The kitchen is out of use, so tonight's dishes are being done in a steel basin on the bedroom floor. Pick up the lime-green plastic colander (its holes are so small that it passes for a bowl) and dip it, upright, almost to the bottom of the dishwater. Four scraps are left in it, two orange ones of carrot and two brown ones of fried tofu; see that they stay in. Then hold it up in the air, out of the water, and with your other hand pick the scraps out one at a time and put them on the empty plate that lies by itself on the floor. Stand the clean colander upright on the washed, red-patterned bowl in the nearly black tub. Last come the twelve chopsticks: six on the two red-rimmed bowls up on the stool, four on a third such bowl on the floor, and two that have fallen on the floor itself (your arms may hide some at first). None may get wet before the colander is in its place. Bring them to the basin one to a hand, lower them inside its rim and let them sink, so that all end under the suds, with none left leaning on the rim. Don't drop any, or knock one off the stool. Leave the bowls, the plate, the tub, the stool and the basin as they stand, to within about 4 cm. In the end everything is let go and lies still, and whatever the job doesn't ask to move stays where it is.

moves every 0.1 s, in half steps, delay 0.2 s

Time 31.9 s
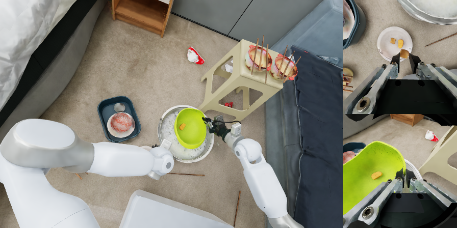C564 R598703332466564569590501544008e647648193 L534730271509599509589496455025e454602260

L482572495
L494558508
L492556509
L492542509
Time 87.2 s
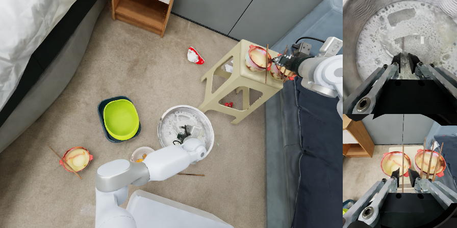C564 R643613368518567572597501475025e662568230 L580740317513587548597500475023e492648245

R504502499 L495496506
L497496505
L499496504
L501496504
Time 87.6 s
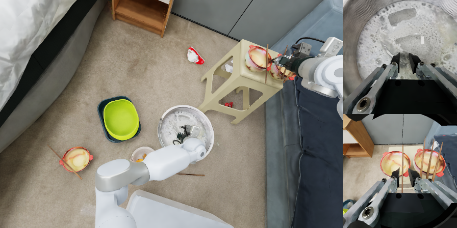C564 R643614368518567572597501474025e662568230 L579740318512587548597500475025e492647245

hold
hold
hold
hold
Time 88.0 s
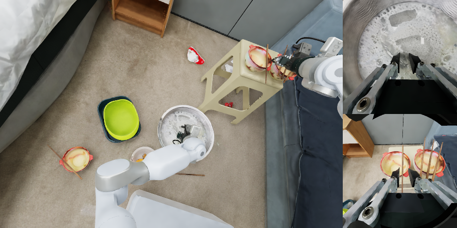C564 R643614368518567572597501474025e661568230 L579739318512587548597500475025e491647245

R503514516 L500480500
R508528533500502500500 L500458500
R514544546 L501424502
R518550553e450504534 L502402499
R520548546e453502531 L477386493501494497500
R523536539 L451382484501490497500
